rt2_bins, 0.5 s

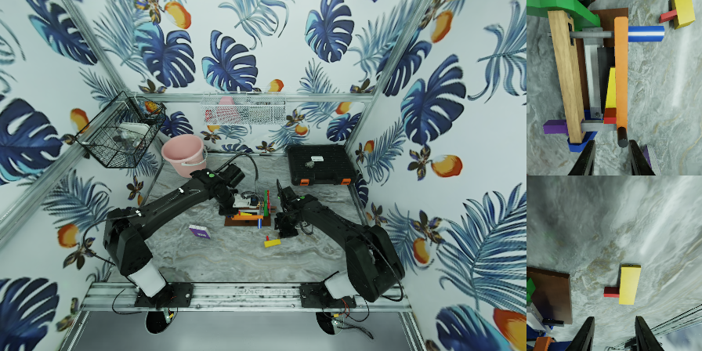R 222 -129 72, -6 34 -94, -97 -26 -3, 38. L 291 55 150, 12 -17 -98, -99 0 -12, 31. Camera -56 -61 808, 63 0 -78, 0 -100 0

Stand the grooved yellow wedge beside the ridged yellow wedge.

0 128 128 128 128 128 128 148 128 128 128 128 128 128 168
